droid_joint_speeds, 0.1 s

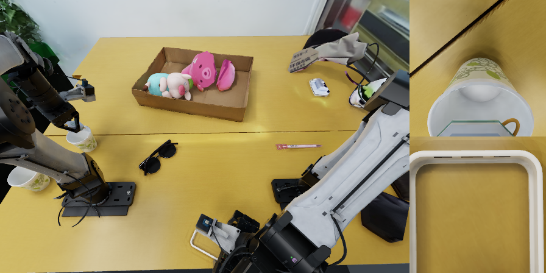R joints 131 94 47 -34 24 66, -134 -49 16, 21 38 -90, 89 -46 1, 92. L joints 29 76 58 -71 0 67, 183 411 110, 1 0 -100, -62 -78 -1, 44. Camera -198 3 551, 60 -1 -80, -2 -100 0

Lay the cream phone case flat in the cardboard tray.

[0.01, -0.02, -0.01, 0.00, 0.00, 0.02, 0.02, -0.03, 0.01, -0.24, 0.22, -0.03, -0.03, 0.65]
